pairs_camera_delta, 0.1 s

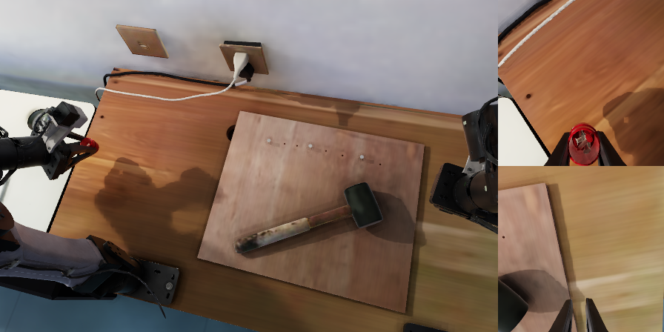R 343 56 595, 18 16 97, 91 34 -22, 15. L -342 -41 739, 56 -14 82, 60 75 -28, 26. Camera 709, -11 -32 -94

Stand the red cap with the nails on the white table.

R: position x=+0 y=+0 z=+0 rotation rx=+0.0 ry=+0.0 rz=-0.1 grip=-1 | L: position x=-25 y=-2 z=+2 rotation rx=-0.3 ry=+2.9 rz=-3.9 grip=-7
